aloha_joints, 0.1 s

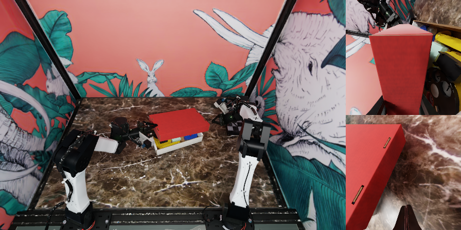R joints -14 134 109 -55 -46 -40, 495 -306 64, 29 66 -69, 56 -70 -44, 0. L joints -20 115 52 49 47 87, 408 25 113, 37 -91 -17, -28 6 -96, 43. Camera -126 -58 870, 64 -1 -77, -1 -100 0
[-0.345, 2.008, 0.908, 0.854, 0.819, 1.524, 0.44, -0.243, 2.335, 1.901, -0.965, -0.801, -0.694, 0.00]

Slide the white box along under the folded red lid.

[-0.335, 1.994, 0.904, 0.827, 0.873, 1.546, 0.00, -0.243, 2.335, 1.901, -0.965, -0.801, -0.694, 0.00]
